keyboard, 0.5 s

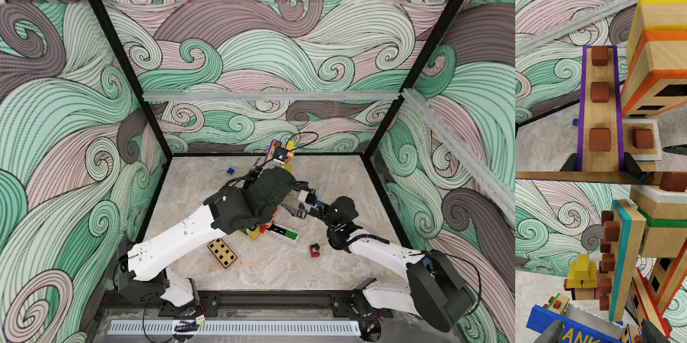R 84 581 392, -91 -17 39, 42 -40 81, 58. L 23 459 394, 12 34 93, 93 30 -23, 31. Camera 876, -1 76 65, 100 1 0

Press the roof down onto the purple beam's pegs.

R> a58 r5 s22 k13 q2 j3 z12 L> a20 r1 w44 k7 x31
